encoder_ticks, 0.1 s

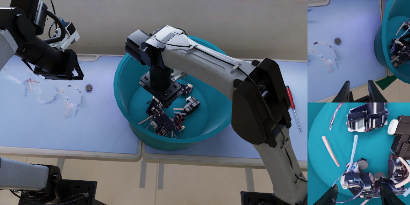R joints 50 132 117 -75 0 92, 290 34 65, 0 1 -100, -67 -74 -1, 67. L joints 0 83 77 -72 17 7, 283 265 180, 19 -29 -94, -17 -95 26, 31. Camera -72 7 719, 47 6 -88, 7 -100 -3
2614,3550,3382,1195,2043,3094,67,2052,2990,2919,1224,2240,2128,31

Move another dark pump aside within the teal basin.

2616,3549,3364,1214,2042,3096,68,2052,2990,2919,1224,2240,2129,31
